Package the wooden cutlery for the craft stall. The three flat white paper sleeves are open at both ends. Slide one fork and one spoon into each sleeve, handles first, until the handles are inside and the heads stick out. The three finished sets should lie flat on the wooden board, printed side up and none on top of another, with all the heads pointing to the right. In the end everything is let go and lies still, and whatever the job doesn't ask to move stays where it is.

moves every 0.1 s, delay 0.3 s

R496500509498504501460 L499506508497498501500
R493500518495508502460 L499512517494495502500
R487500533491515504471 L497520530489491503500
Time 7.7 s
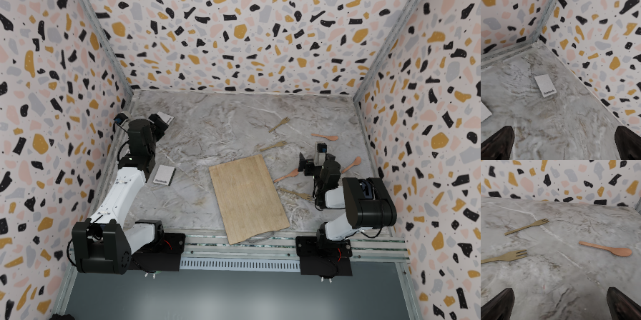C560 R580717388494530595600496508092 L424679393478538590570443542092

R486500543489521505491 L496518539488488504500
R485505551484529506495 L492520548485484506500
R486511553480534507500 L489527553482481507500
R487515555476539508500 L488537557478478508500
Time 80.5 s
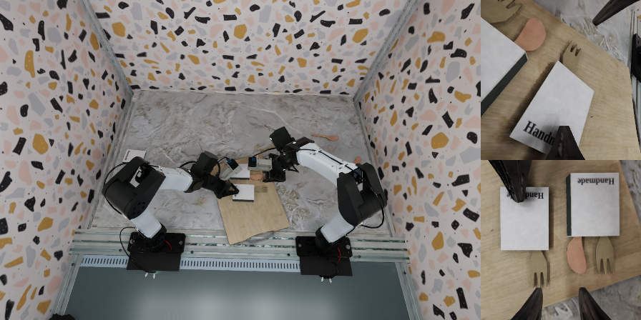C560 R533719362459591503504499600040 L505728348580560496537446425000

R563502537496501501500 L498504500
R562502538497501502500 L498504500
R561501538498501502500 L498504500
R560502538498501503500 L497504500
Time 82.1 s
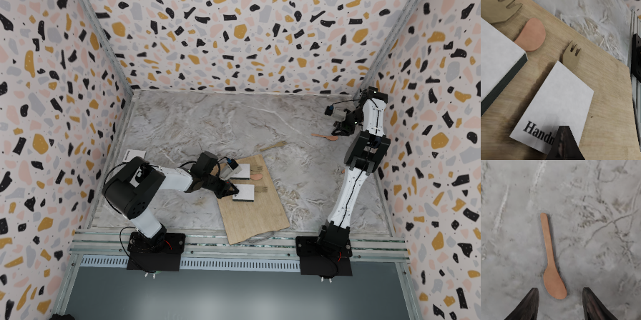C560 R612724422465592519534494594044 L505728348580560496537446425000

R497505489496498505500 L498504500
R497505489496499505500 L497504500
R497505490496499505500 L497504500
R498505491496499504500 L497504500
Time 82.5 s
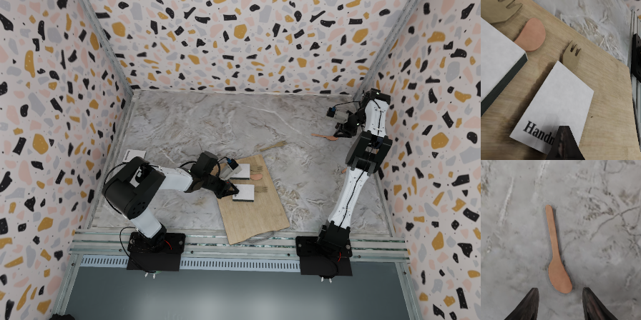C560 R613724419464592517534496594044 L505728348580560496537446425000

R499505492496500503500 L498504500
R499503495 L498504500
L498504500
R499498501 L497504500
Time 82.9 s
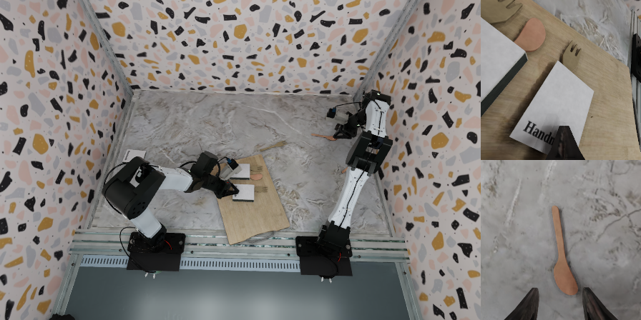C560 R613725417461591514533500594044 L505728348580560496537446425000

R500498501 L497504500
R500498501 L497504500
R500498502 L497504500
R501498502 L498504500
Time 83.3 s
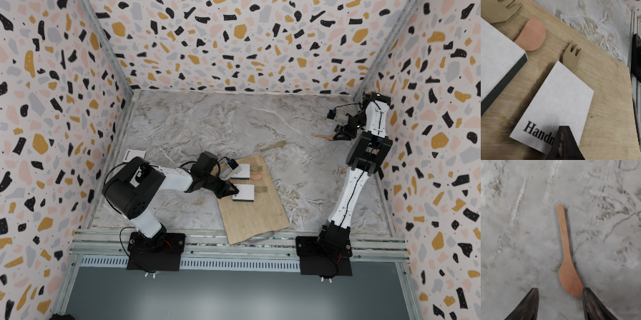C560 R613726416460591512534502594044 L505728348580560496537446425000

R501498502 L498504500
R501499501 L498504500
L497504500
L497504500
L497504500
L497504500
R500504503500498500508 L498504500
R499507506500497500508 L498504500
R500515508500496500505 L497504500
R500521505499496500500 L497504500
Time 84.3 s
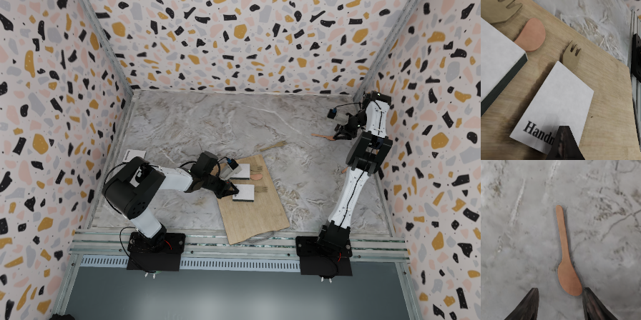C560 R613725417460591513534501594044 L505728348580560497537446425000

R499519502499496500500 L497504500
R499514501 L497504500
R500507503 L498504500
R500506504 L498504500
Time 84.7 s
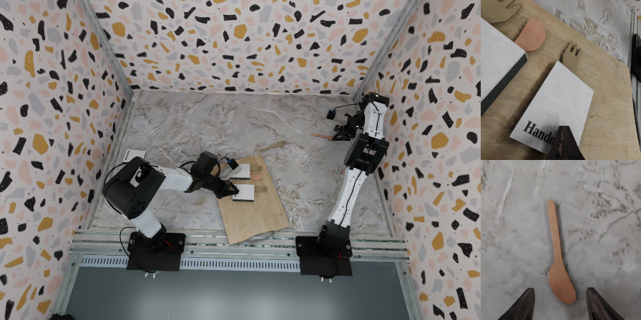C560 R614730419459591512532502595052 L505728348580560497537446425000

R500507504 L498504500
R500508503 L497504500
R500508503 L497504500
R500507503 L497504500
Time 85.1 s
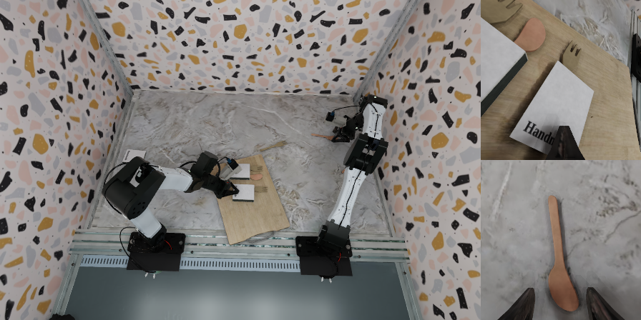C560 R614732419459591511531502595052 L505728348580560497537446425000

R500506503 L497504500
R500505503 L498504500
R500503503 L498504500
R500500504 L498504500
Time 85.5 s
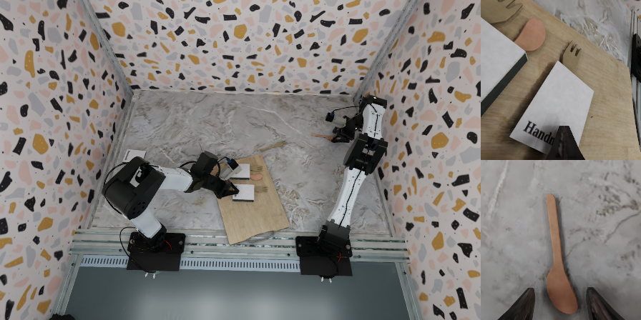C560 R614734419459591511531503595052 L505728348580560497537446425000

R500500504 L497504500
R500500503 L497504500
R500500503 L497504500
L497504500
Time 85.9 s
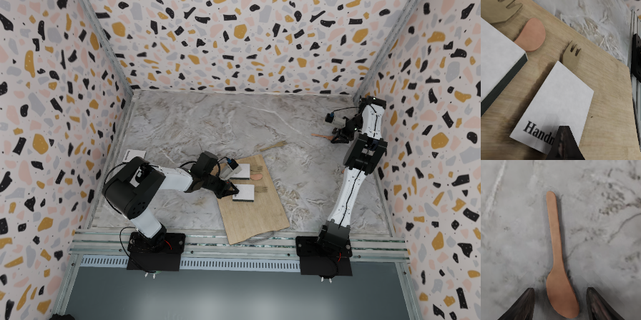C560 R614734419459591510530503595052 L505728348580560497537446425000

L498504500
L498504500
L498504500
L497504500
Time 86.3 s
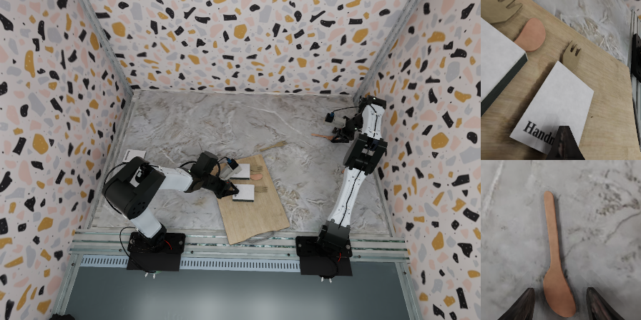C560 R614734420459591511530501595052 L505728348580560497537446425000

L497504500
L497504500
L498504500
R500500499500503500484 L498504500
R500500498500505500484 L497504500
R499500496499510500484 L497504500
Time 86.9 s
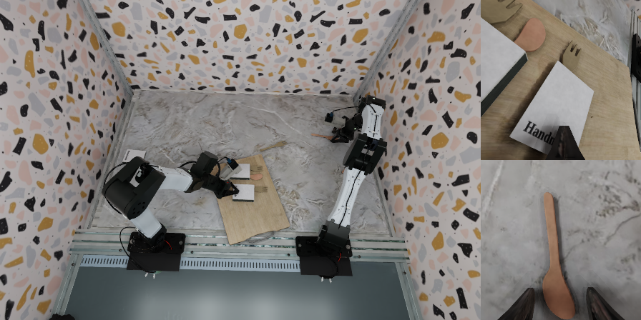C560 R614734420459591511529501596052 L505728348580560497537446425000

R499499495498514500493 L497504500
R500499496498517500494 L498504500
R501499496498519500500 L498504500
R501499497498518500500 L498504500
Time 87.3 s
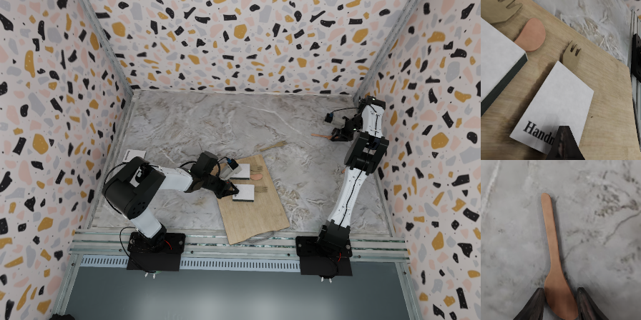C560 R613735420460590514533500595032 L505728348580560497537446425000

R502499497498517499500 L497504500
R502499498498513499500 L497504500
R502499497498509499500 L497504500
R503497497498506499507 L498504500
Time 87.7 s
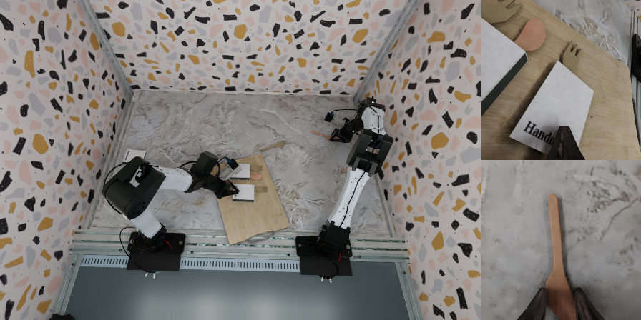C560 R613735419462590519546500589029 L505728348580560497537446425000

R503495496499505499507 L497504500
R502492496499497498519 L497504500
R502489495499489498514 L497504500
R501488495499483499508 L497504500
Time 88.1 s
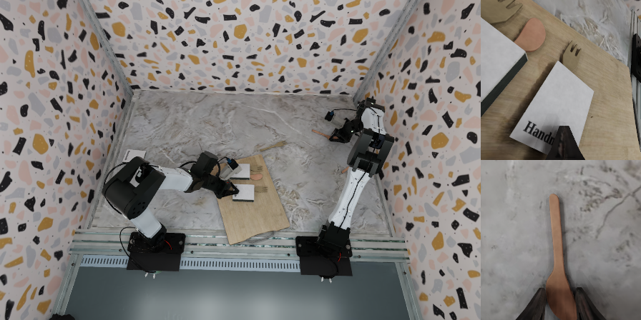C560 R613735419462590521551501586033 L505728348580560497537446425000

R498493493499479500500 L498504500
R495502486496482501500 L498504500
R494507483494486502500 L498504500
R495507485495492502500 L497504500
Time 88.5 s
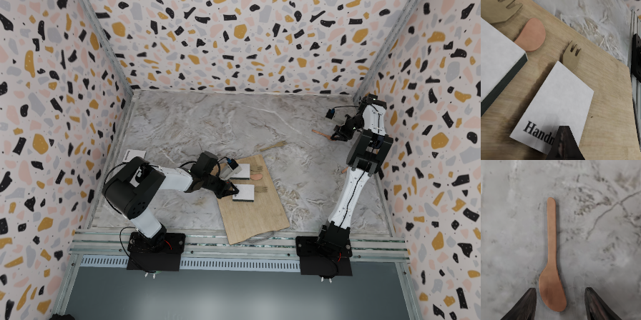C560 R614731422463591521543497590049 L505728348580560497537446425000

R497506490497495501500 L497504500
R497504492497498501500 L497504500
R498505493497499501500 L497504500
R498505493497499501500 L498504500
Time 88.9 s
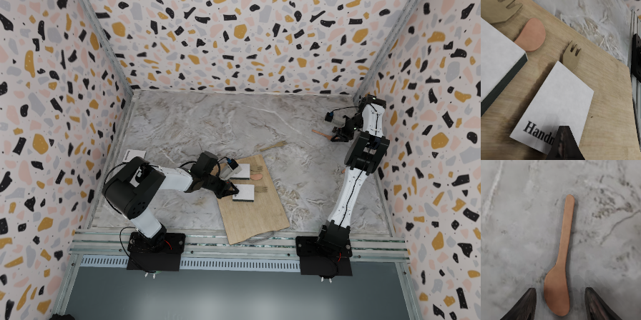C560 R613733420461591514531499595049 L505728348580560497537446425000

R498504493497499501500 L498504500
R498505493497500501500 L498504500
R498505493497500501500 L497504500
R498504493497500501500 L497504500
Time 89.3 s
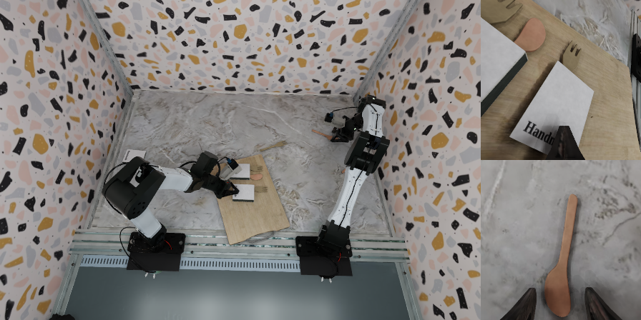C560 R613733420461591514530499595049 L505728348580560497537446425000

R498502495 L497504500
R499501496 L498504500
R499500497 L498504500
R499499498 L497504500
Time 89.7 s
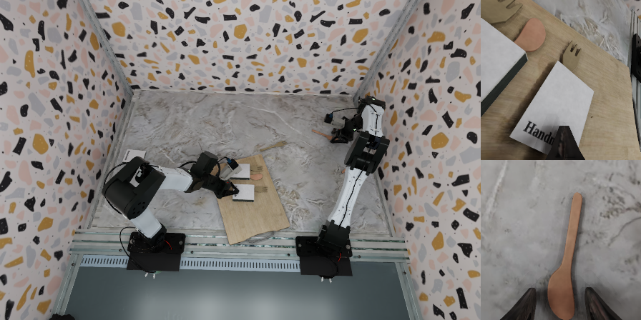C560 R613734419460591512530500596049 L505728348580560497537446425000

R499499498 L497504500
R500499498499500500461 L497504500
R499499498499500500461 L498504500
R499499497499500500477 L497504500
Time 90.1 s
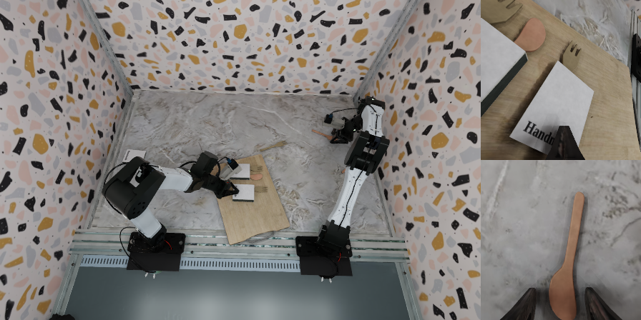C560 R613735418460591512530501596049 L505728348580560497537446425000

R500499497499500500485 L497504500
R500499497499500500485 L497504500
R500499498499500500485 L497504500
R500499498 L498504500
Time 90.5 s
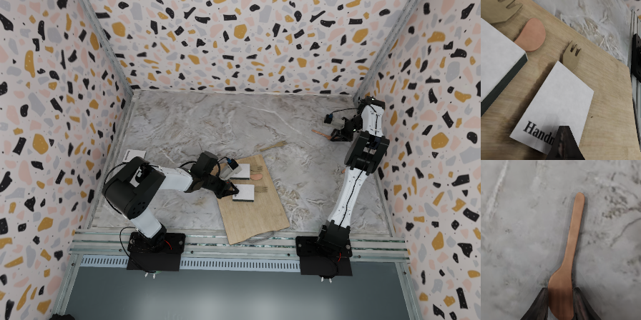C560 R613735419460591512529501596025 L505728348580560497537446425000

R500499498 L498504500
R500499498 L497504500
R500499498 L497504500
R500499498 L497504500
R500499498 L498504500
R500499498 L497504500
L497504500
L497504500
L498504500
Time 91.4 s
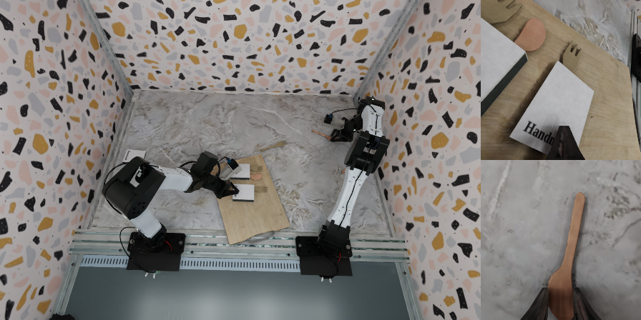C560 R612735418459591511529501596025 L505728348580560497537446425000

L497504500
L497504500
L497504500
L497504500
L497504500
L498504500
L498504500
L497504500
L497504500
L497504500
L498504500
R501488503503500499490 L497504500
R502477505506500498490 L497504500
R498467498505500498490 L497504500
R493456491505499498490 L497504500
R482453474505496500490 L497504500
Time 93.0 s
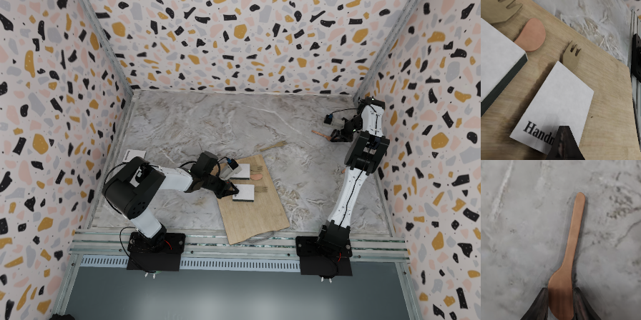C560 R612735418459591510529502596025 L505728348580560497537446425000

R473457460504494500490 L498504500
R464468447504491500490 L498504500
R461476446506490500490 L498504500
R459485444507489500490 L497504500
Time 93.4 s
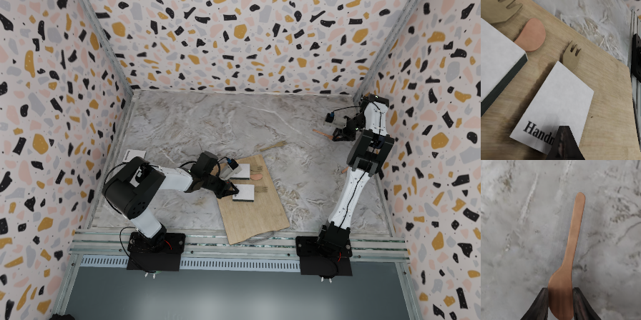C560 R611727413461591510529502596025 L505728348580560497537446425000

R460490444508489500490 L497504500
R460494444508489500490 L497504500
R460496444508489500490 L497504500
R459499444507489500490 L497504500
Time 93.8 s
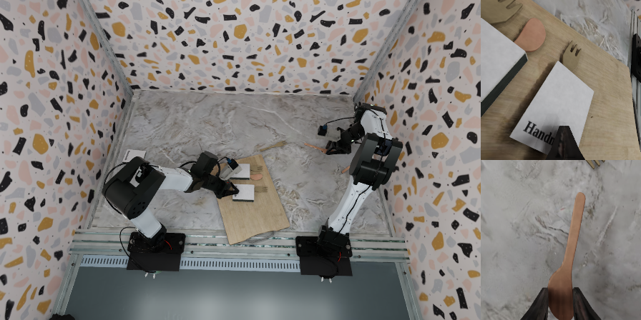C560 R596719387458591502519507598025 L505728348580560497537446425000

R458501443506489500490 L497504500
R456504443506490501490 L497504500
R455506442505491501490 L497504500
R455512450504493502490 L498504500
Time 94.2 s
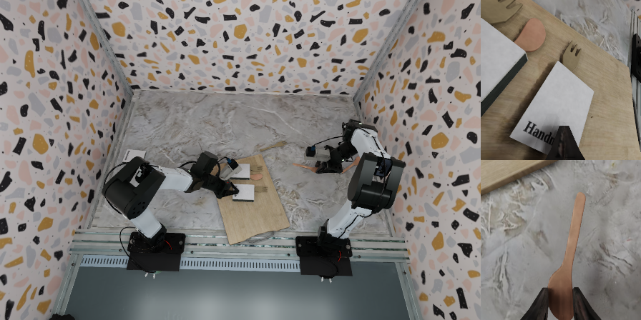C560 R581718365459591498507506600025 L505728348580560497537446425000

R455518458503495502490 L498504500
R458525479502499502490 L497504500
R459529497502502503490 L497504500
R465522511503506503490 L497504500
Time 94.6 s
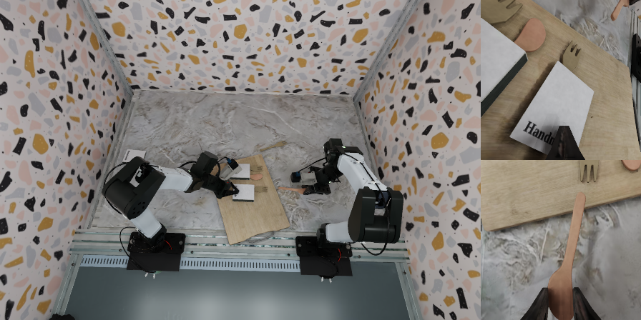C560 R568719345460592494493503600025 L505728348580560497537446425000

R469516515504507504490 L497504500
R476508515504507504490 L497504500
R482504512503506504490 L497504500
R488503509502505504490 L497504500
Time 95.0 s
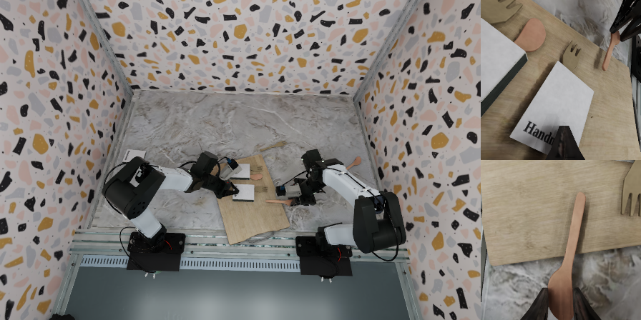C560 R555728337462592490486505599025 L505728348580560497537446425000

R491502507502504503490 L498504500
R493502505501503503490 L498504500
R494502504501502503490 L497504500
R495502503501501503490 L497504500
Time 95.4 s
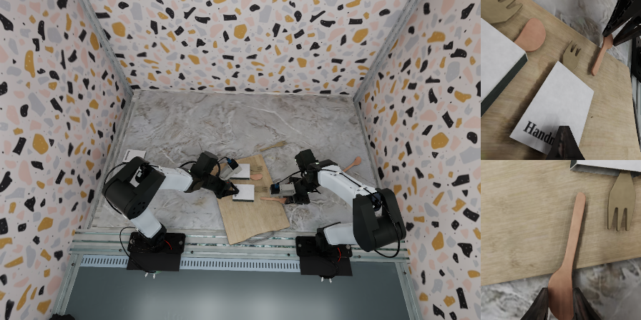C560 R551729340461592493489503599025 L505728348580560497537446425000

R495502503501501503490 L497504500
R496502502 L497504500
R496501502 L497504500
R496499501 L497504500
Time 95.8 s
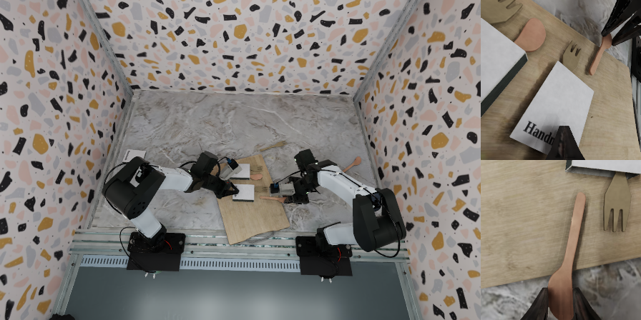C560 R550729340461592495491502600025 L505728348580560497537446425000

R497499500 L497504500
R498499499 L497504500
L497504500
L498504500
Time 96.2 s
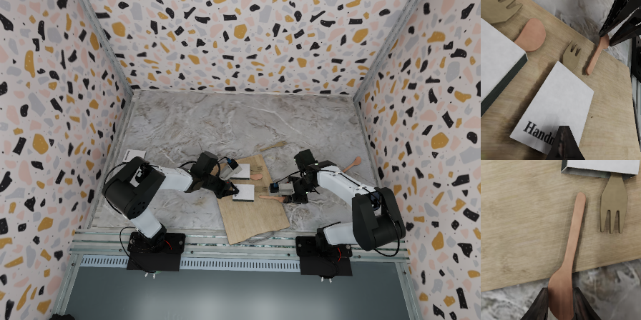C560 R550730341459591496491501600025 L505728348580560497537446425000

L498504500
L498504500
R498500500 L497504500
R495500500 L497504500
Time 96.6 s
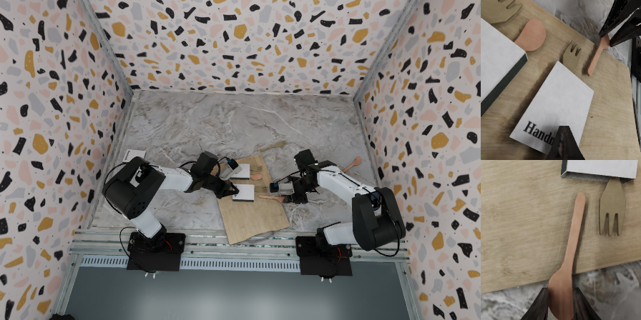C560 R549730341458591495491501600025 L505728348580560497537446425000

R493500500 L497504500
R492501501 L497504500
R494501503 L498504500
R495500503 L497504500
R497500504 L497504500
R499499504 L497504500
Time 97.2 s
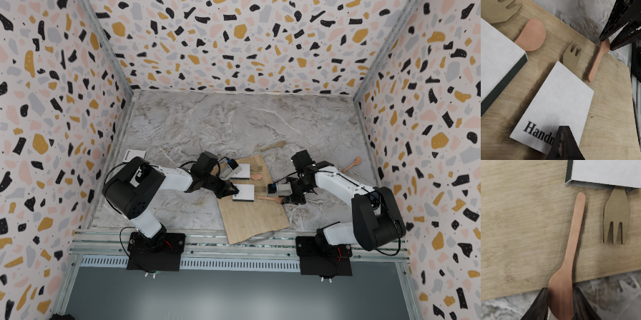C560 R547730340458591494490502599025 L505728348580560497537446425000

R500499504 L498504500
R500499504 L497504500
R500499504 L497504500
R500499504 L497504500
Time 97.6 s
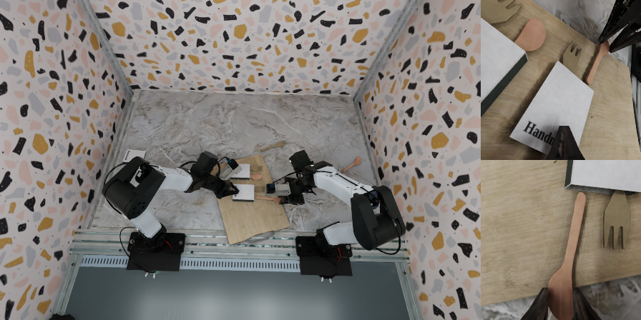C560 R546730340458591494491502600025 L505728348580560497537446425000

R500499504 L497504500
R500499503 L497504500
R500499503 L498504500
R500499503 L498504500
R500499503 L497504500
R500499502 L497504500
L497504500
L498504500
L498504500
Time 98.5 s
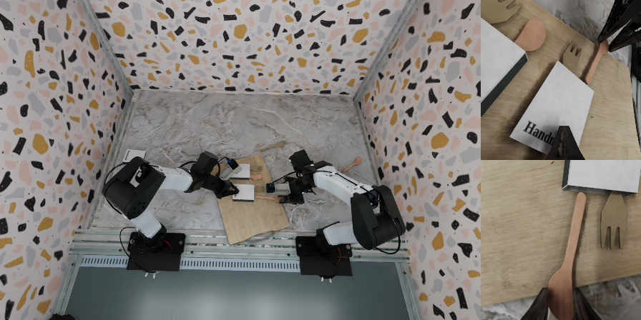C560 R546730341458591495491502600025 L505728348580560497537446425000

R499500500 L497504500
R497500500 L497504500
R495500500 L497504500
R494500500 L497504500
R493500500 L497504500
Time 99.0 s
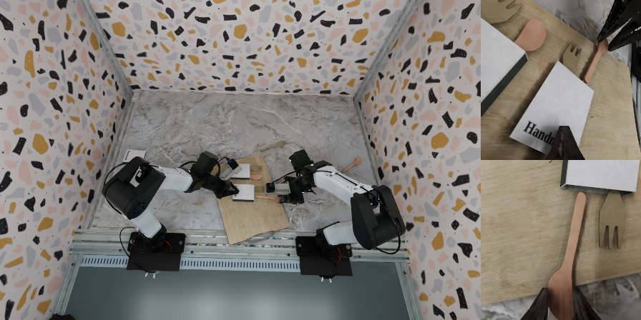C560 R546730341458591495491501600025 L505728348580560497537446425000

R492500501 L497504500
R492500501 L497504500
R492500501 L497504500
R492500501 L498504500
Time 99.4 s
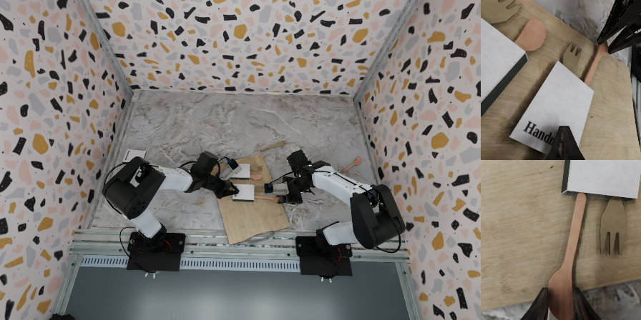C560 R545730341459591495491501600025 L505728348580560497537446425000

R491500501 L497504500
R490500501 L497504500
R490500501 L497504500
R490500502 L497504500
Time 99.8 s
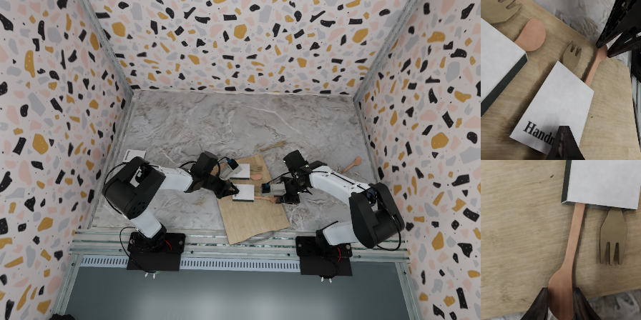C560 R542730340459591495491502600025 L505728348580560497537446425000

R490500502 L497504500
R490500502 L497504500
R490500501 L498504500
R490500502 L497504500
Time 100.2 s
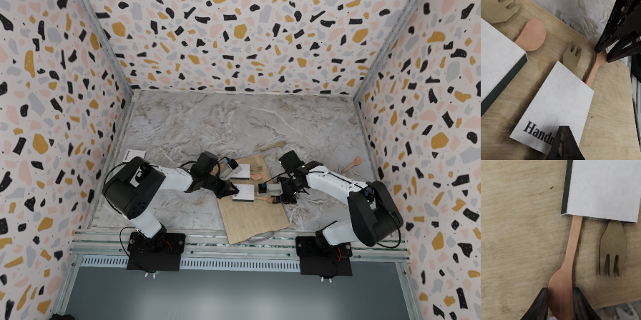C560 R539730340459591494490502600025 L505728348580560497537446425000

R490500502 L497504500
R493500502 L497504500
R493500502 L497504500
R492500502 L497504500
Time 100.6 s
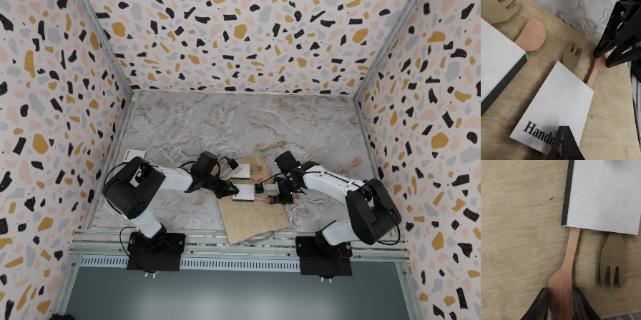C560 R536730340459591494490502600025 L505728348580560497537446425000

R490500502 L498504500
R490499502 L498504500
R490499502 L497504500
R490500502 L497504500
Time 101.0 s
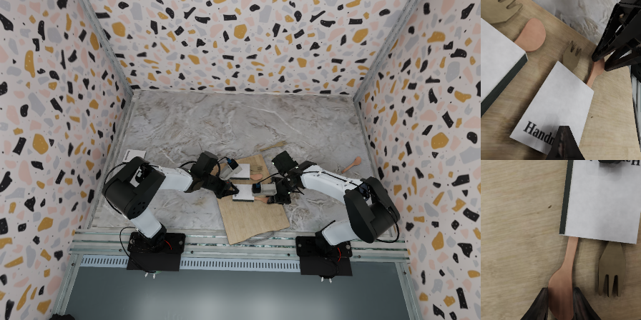C560 R534730340459591494491502600025 L505728348580560497537446425000

R490500502 L497504500
R490500502 L497504500
R489500502 L497504500
R489500502 L497504500
